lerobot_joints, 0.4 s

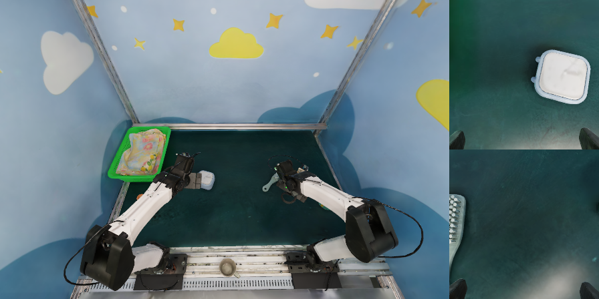R joints 21 83 50 -42 30 57, 293 -283 87, 38 -39 -84, -65 -76 6, 93. L joints -21 73 53 -37 -12 -15, 314 219 149, 58 0 -82, -5 -100 -4, 94. Camera -117 63 877, 64 -2 -77, -1 -100 1
{"right_j1.pos": 20.6, "right_j2.pos": 83.5, "right_j3.pos": 50.0, "right_j4.pos": -41.8, "right_j5.pos": 29.7, "right_j6.pos": 56.8, "right_grip.pos": 99, "left_j1.pos": -21.3, "left_j2.pos": 72.6, "left_j3.pos": 53.2, "left_j4.pos": -36.7, "left_j5.pos": -11.7, "left_j6.pos": -15.3, "left_grip.pos": 99}

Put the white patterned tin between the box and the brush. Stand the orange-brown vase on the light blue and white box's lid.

{"right_j1.pos": 14.3, "right_j2.pos": 68.4, "right_j3.pos": 41.4, "right_j4.pos": -38.2, "right_j5.pos": 29.6, "right_j6.pos": 46.8, "right_grip.pos": 99, "left_j1.pos": -15.2, "left_j2.pos": 60.1, "left_j3.pos": 51.2, "left_j4.pos": -46.1, "left_j5.pos": -12.3, "left_j6.pos": -18.3, "left_grip.pos": 100}
